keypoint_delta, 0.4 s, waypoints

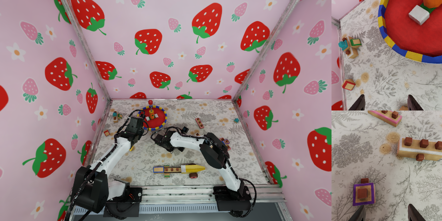R 132 837 420, 52 67 53, 76 -8 -65, 50. L -190 748 454, -20 72 67, 86 46 -24, 51. Camera 904, 1 78 63, 100 -2 0

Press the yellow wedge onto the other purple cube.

R466533474484460538501467544 L476501495517521460524539475
